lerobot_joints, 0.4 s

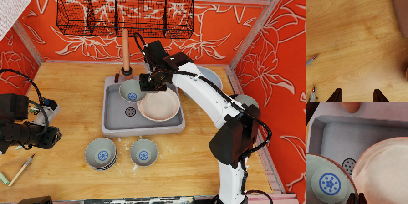R joints 32 121 118 -60 -6 23, 428 -19 175, 32 32 -89, 22 -94 -26, 5. L joints 5 63 52 -58 7 18, 238 305 146, 37 -10 -92, -25 -97 0, 38. Camera 0 0 717, 56 -7 -83, -3 -100 7
{"right_j1.pos": 31.6, "right_j2.pos": 121.0, "right_j3.pos": 118.3, "right_j4.pos": -60.5, "right_j5.pos": -5.6, "right_j6.pos": 22.8, "right_grip.pos": 6, "left_j1.pos": 5.1, "left_j2.pos": 62.7, "left_j3.pos": 52.1, "left_j4.pos": -58.2, "left_j5.pos": 7.3, "left_j6.pos": 18.5, "left_grip.pos": 41}

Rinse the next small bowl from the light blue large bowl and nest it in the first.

{"right_j1.pos": 34.5, "right_j2.pos": 111.3, "right_j3.pos": 101.1, "right_j4.pos": -44.6, "right_j5.pos": 2.3, "right_j6.pos": 21.6, "right_grip.pos": 0, "left_j1.pos": 5.1, "left_j2.pos": 62.7, "left_j3.pos": 52.1, "left_j4.pos": -58.2, "left_j5.pos": 7.3, "left_j6.pos": 18.5, "left_grip.pos": 42}
